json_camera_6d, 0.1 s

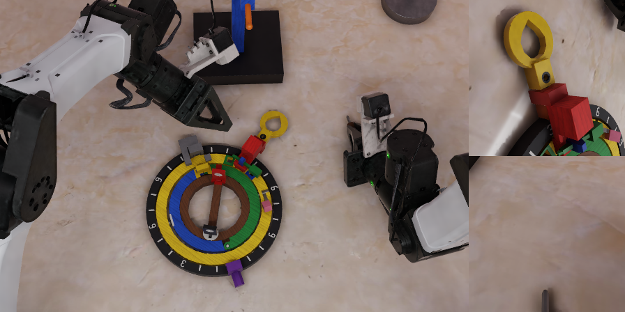R 197 -39 918, -25 -58 78, 96 -26 11, 10. L -26 -55 864, 71 48 52, 43 29 -86, 30. Camera 845, 0 -39 -92
{"right": {"position": [0.197, -0.039, 0.918], "rotation": [-0.134, -0.773, -0.620, 0.960, -0.257, 0.113], "gripper": 0.010}, "left": {"position": [-0.026, -0.055, 0.864], "rotation": [0.558, -0.830, 0.005, 0.433, 0.286, -0.855], "gripper": 0.030}}

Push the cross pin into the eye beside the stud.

{"right": {"position": [0.198, -0.038, 0.910], "rotation": [-0.137, -0.788, -0.601, 0.960, -0.255, 0.116], "gripper": 0.000}, "left": {"position": [-0.026, -0.055, 0.864], "rotation": [0.558, -0.830, 0.005, 0.433, 0.286, -0.855], "gripper": 0.030}}
